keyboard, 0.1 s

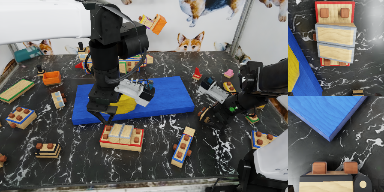R 234 483 439, -41 84 36, 67 1 74, 89. L -87 360 347, -2 100 -1, -13 -1 -99, 83. Camera 505, 0 67 74, 100 0 0

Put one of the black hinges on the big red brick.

-
